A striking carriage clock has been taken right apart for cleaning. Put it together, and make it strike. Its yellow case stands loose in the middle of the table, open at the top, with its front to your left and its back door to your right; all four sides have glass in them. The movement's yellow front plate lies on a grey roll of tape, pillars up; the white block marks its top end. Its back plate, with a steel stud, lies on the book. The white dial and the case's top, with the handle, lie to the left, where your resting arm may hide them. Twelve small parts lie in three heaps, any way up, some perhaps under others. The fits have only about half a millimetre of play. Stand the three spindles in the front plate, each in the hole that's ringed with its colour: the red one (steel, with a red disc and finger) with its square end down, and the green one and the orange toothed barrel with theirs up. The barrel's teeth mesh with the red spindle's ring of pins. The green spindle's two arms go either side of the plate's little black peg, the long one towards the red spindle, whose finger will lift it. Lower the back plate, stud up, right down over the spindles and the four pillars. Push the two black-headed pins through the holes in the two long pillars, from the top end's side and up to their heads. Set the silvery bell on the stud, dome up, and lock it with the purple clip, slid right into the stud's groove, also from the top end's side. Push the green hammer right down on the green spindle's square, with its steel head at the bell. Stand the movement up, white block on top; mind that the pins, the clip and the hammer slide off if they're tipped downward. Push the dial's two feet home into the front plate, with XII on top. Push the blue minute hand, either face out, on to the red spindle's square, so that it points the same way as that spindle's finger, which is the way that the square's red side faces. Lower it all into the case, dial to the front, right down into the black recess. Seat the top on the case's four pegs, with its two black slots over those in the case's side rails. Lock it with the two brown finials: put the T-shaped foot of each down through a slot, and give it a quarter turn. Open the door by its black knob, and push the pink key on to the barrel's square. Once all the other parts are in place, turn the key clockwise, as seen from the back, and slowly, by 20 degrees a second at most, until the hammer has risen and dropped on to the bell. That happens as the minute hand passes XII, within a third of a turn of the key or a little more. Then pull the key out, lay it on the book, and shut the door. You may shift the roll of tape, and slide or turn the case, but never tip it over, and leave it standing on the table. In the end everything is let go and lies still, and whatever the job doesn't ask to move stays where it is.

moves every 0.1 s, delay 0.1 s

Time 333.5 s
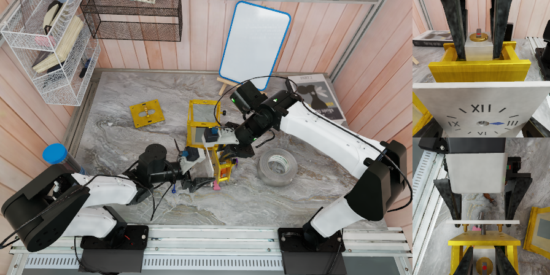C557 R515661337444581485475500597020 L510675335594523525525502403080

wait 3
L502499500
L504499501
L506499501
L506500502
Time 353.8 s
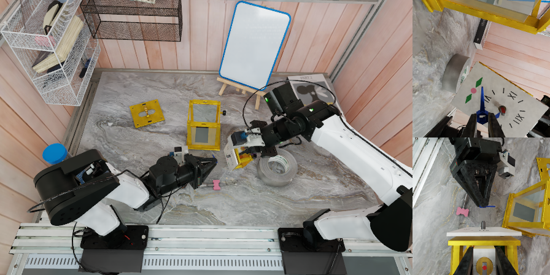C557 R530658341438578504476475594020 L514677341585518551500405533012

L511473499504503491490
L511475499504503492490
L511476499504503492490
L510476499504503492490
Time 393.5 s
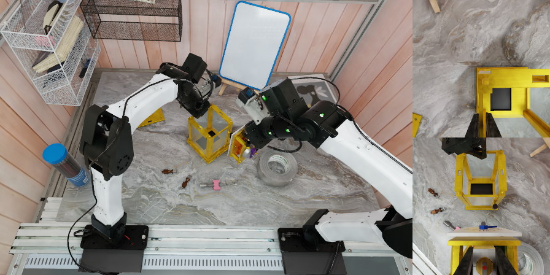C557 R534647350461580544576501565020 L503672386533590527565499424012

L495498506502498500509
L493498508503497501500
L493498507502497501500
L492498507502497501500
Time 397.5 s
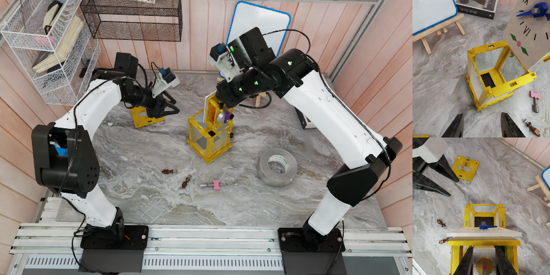C557 R514629370458578546575502566020 L481658378582554519529489405039

R487514518496501495490 L498509488517512481500
R488513517497501496490 L502496494513508487500
R490511514498501497490 L503494496508506491500
R496510506498501497490 L504493497504504493500
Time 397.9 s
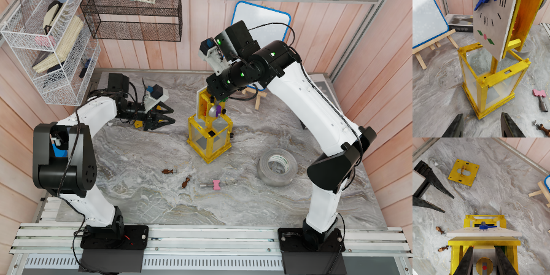C557 R508631377459579545575502566020 L479663375591539517519498402039

R501509502498501497490 L503494496502504494500
R503508500498501497490 L503496495501503495500
R504507500498501498490 L502497494500503495500
R503507499498501498490 L502498495499502496500
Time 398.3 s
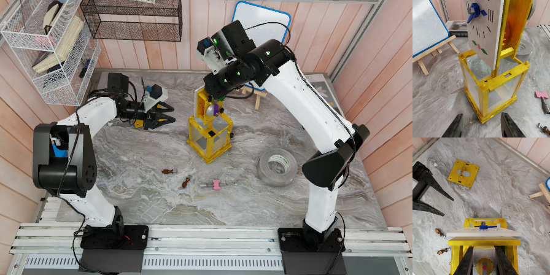C557 R507632378459579545575502566020 L479662375592535516517501401039

R503507499498501498490 L501499496499502498500
R503507499499501497490 L500500498
R503507499499501497490
R503507499498501498490
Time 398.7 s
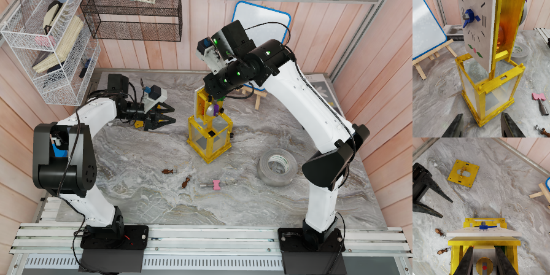C557 R507632378459579545575502566020 L480661374593533515515501401039

R503507500498501498490
R503507499
R501506499
R501505499 L500500502
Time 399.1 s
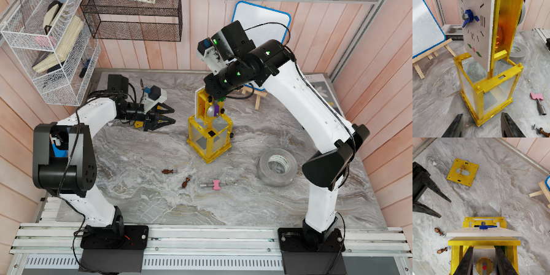C557 R507633377460580545576501565020 L479662374593533514515500401039

R500502500 L500500502
hold
hold
hold
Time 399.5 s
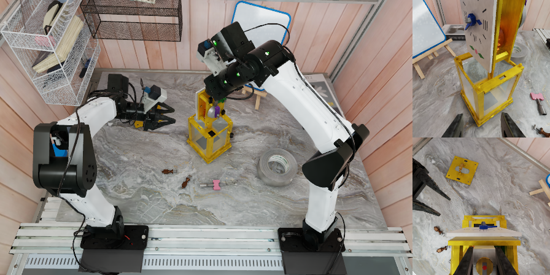C557 R508633377461581544576501565020 L480661374593533514515500401039

hold
R499502501
R498504501501500499490
R496506500
R496507501
R496504502
R495500501503499501490
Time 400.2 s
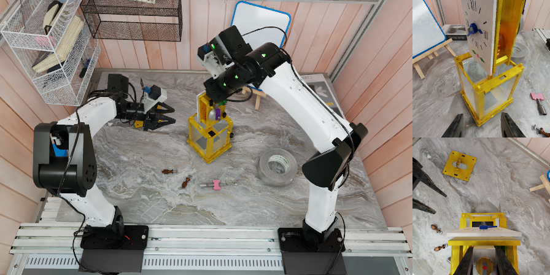C557 R508638378464583543577500564020 L480661374593533514515500401039

R496497501503499502490
R496493500503499502490
R497490499503499502490
R497489499503499502490
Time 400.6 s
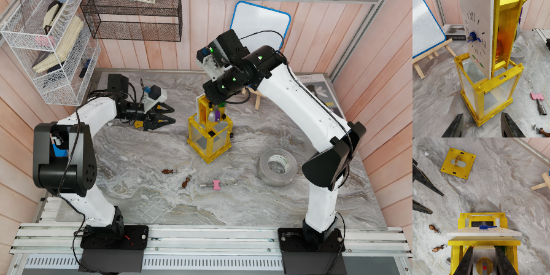C557 R508640378464583542577500564020 L480661374593533514515500401039

R497489499503499502490
R497489499503499503490
R497489499503499503490
R497490499503499502490
R499491499503499502490
R500492499
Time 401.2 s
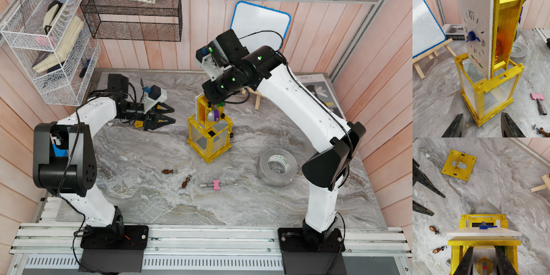C557 R507639378464582543576500565020 L479661374593533514515500401039

R501492499
R501493498
R502494498
R502496498
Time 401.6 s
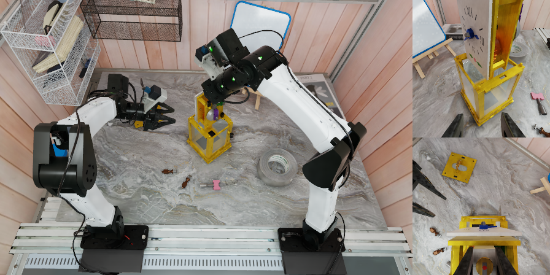C557 R507638378463581545576500565020 L479662374593533514515500401039

hold
R500503499
R499505500
R500505500
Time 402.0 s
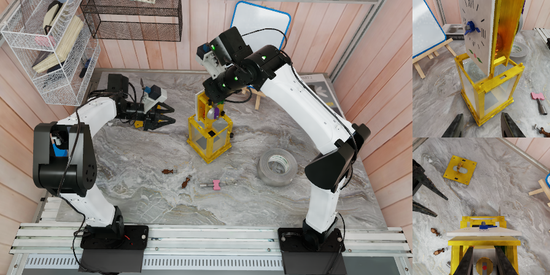C557 R507636378462580546576500565020 L479662374593533514515500401039

R499503500
R499503500
hold
R499502501
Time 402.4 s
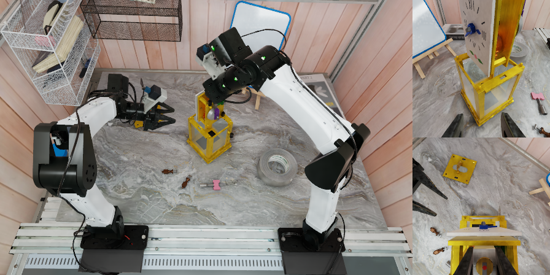C557 R507637378462581545576499565020 L479662374593533515515500401039

R500502501
hold
R499502501
R498503502
R498506502
R498508502500500500490
R497512503
R498513502
R499510501
R499506501
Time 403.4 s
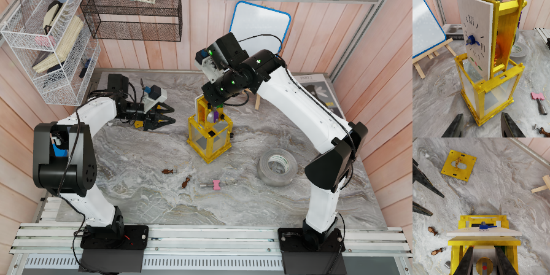C557 R507642378463582544576499565020 L479662374593533515515500401039

R500501500
R501496499502500502490
R502491499502500503490
R502489499503501503490
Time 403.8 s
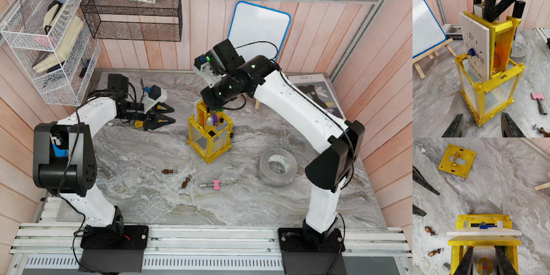C557 R507646379464583543576499565020 L479662374593533515515500401039

R502489498502501502490
R502489498502501502490
R502490498
R502490498
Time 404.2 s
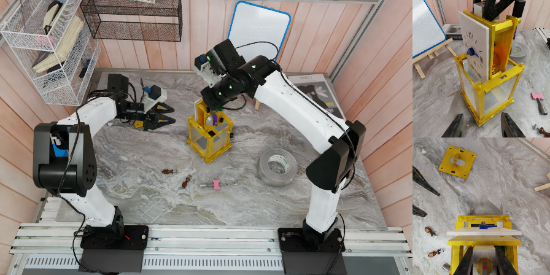C557 R507646379464582543576499565020 L479662374593533515515500401039

R502490498
R501493498
R500497499
hold
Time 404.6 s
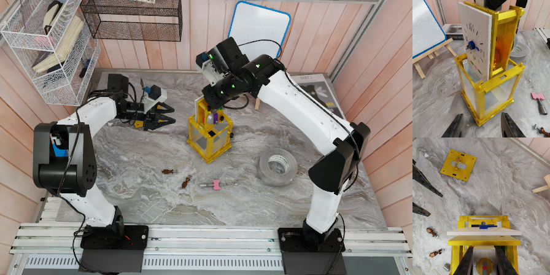C557 R507643378462581545576499565020 L479662374593533515515500401039

R499503501
R499503501
R499503501
R500503501
R499502500
R499503501
R499502500
R499502500
R500502500
R500503502
R501503504500499500490
R501505504500498500490
R501508504501496500490
R502511504501495500490
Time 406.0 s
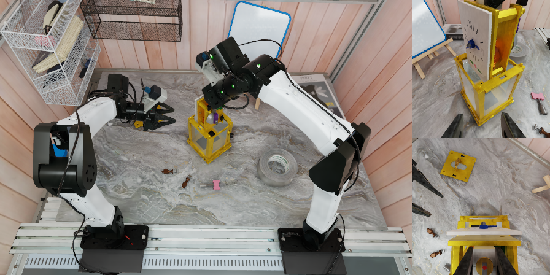C557 R507643378462581545576499565020 L479662374593533515515500401039

R503511503501494500490
R503503502501495501490
R503498502502495502490
R503496502502496503490
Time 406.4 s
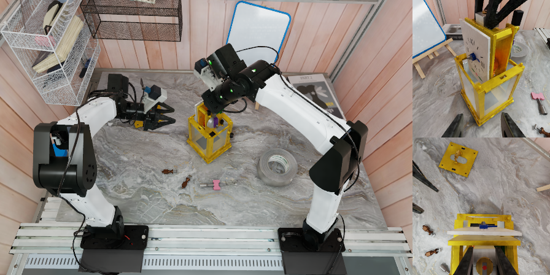C557 R507649378462582543574499567020 L479662374593533515515500401039

R504497501502496502490
R506497500501497502490
R505494500501497502490
R505491500502498502490
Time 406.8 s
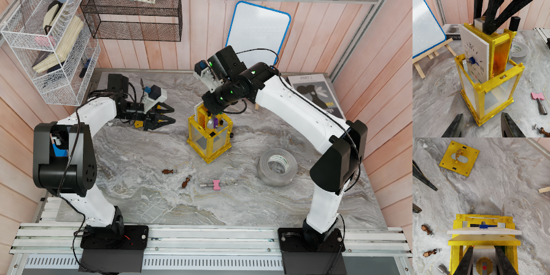C557 R507651379461582542572499569020 L479662374593533515515500401039

R505490500502498502490
R505490500502498502490
R505491500
R504492500
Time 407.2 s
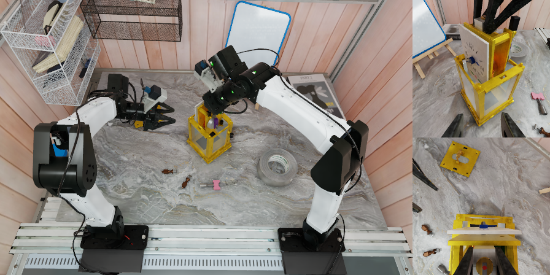C557 R507650379460581542572499570020 L479662374593533515515500401039

R503495500
R502498501
R501501501
R501502502
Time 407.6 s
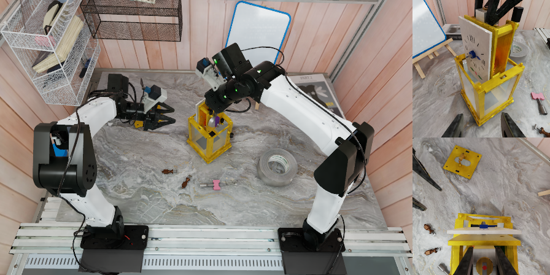C557 R508648378458580542571500571020 L479662374593533515515500401039

R501502502
R501502501
R501502501
R501502501
R501502501
R500502501
R500502501
R500502501
R500503502
R499506502
R499509502
R499512502
R499512502
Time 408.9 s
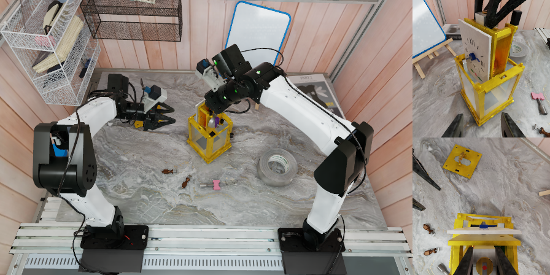C557 R508649378458581542571500571020 L479662374593533515515500401039

R499511502
R499509502
R499508502
R499507502
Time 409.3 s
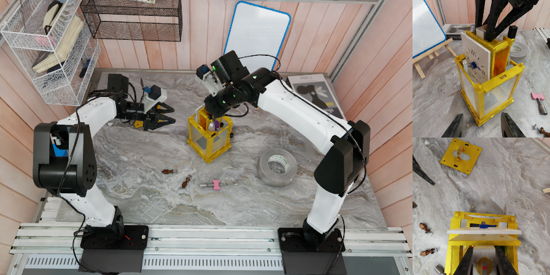C557 R508655378459582541571500571020 L479662374593533515515500401039

R499506502
R499505501
R499504501
R499503501
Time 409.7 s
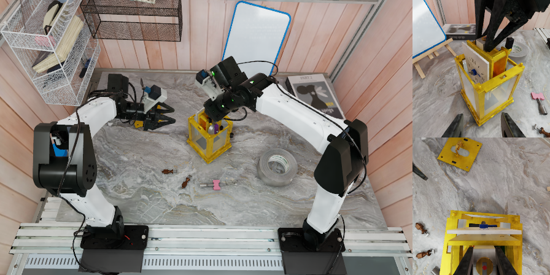C557 R507660379459582540571500571020 L479662374593533515515500401039

R499502501
R499502501
R499502500
R499503500
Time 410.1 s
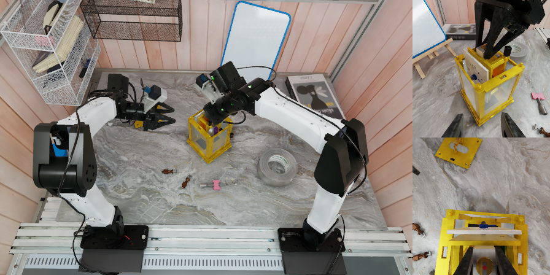C557 R507663379459582540571500571020 L479662374593533515515500401039

R498503500
R498502500
R498502500
R498503500501500501490
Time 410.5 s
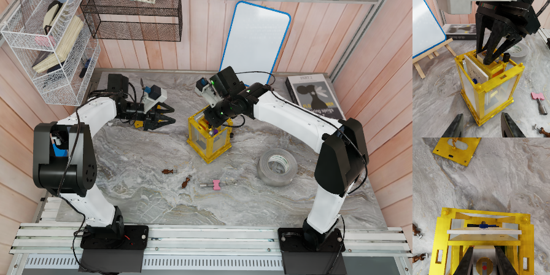C557 R507667379459582540571500571020 L479662374593533515515500401039

R498503500
R497505500
R498507500
R498508499
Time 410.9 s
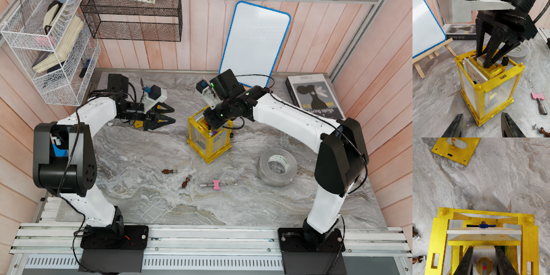C557 R507669379459582541571500571020 L479662374593533515515500401039

R498506499500500500490
R498504499
R498501499
R497501499
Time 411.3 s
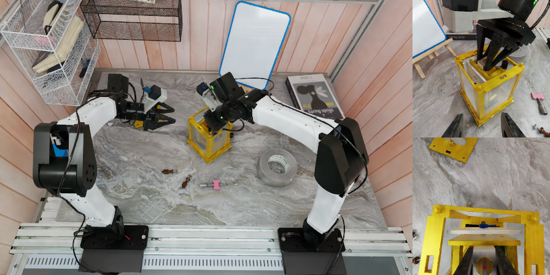C557 R508671379460582541571500571020 L479662374593533515515500401039

R498501498
R498500499
R498500498
R498500498
R498500498
R498500499
R498500499
hold
R498500499
R498499498
R499499499500502500490
R499500498500503500490
R499500498499504501490
R499499497499504501490
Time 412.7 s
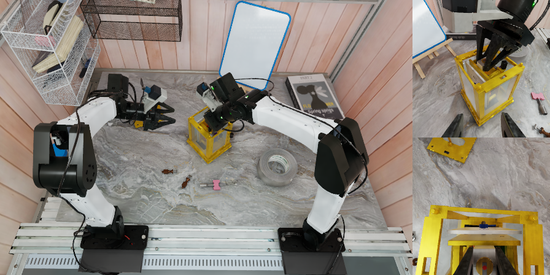C557 R508672379460582542572499569020 L479662374593533515515500401039

R498499496499504501490
R498499495499504501490
R498499495499503501490
R499498495500503501490
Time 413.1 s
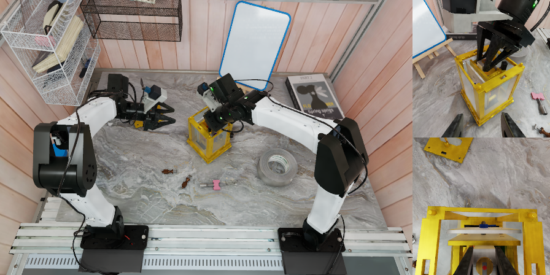C557 R508672379461582543574500567020 L479662374593533515515500401039

R499498495
R499498494
R499498495
R499498495
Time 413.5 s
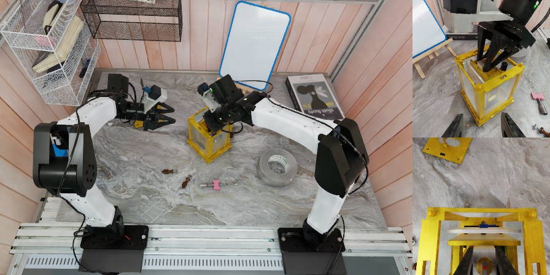C557 R508672379462581544575500566020 L479662374593533515515500401039

R499498495
R499498495
R499498495
R499498496
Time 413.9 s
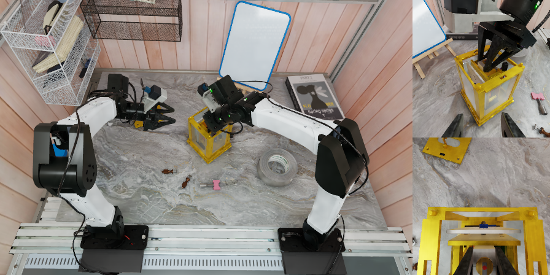C557 R508672378462581544576500565020 L479662374593533515515500401039

R500498498
R501498499
hold
hold
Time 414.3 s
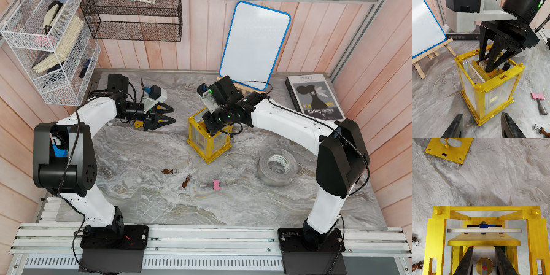C557 R507672378462581544576501565020 L479662374593533515515500401039

hold
hold
hold
hold
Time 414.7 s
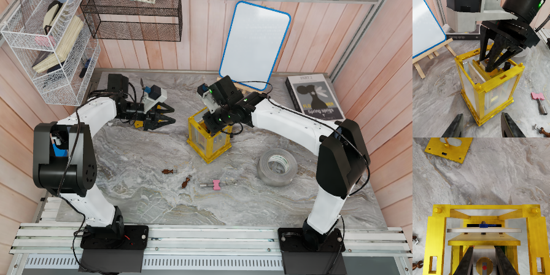C557 R508672377462581544576501565020 L479662374593533515515500401039

hold
R500500501
hold
R502500502500501501490
R503500504
R504500504
R503500504
R503500503
R503500503
R503500503
R503500503
R502501502
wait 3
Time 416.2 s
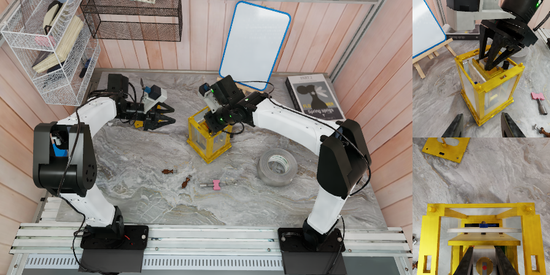C557 R509672378462582544576501564020 L479662374593533515515500401039

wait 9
R498500499
R497499497
R497499498500500499490
R498499498
R498499498
R498499498
R498499498
R498499499
R498499499
hold
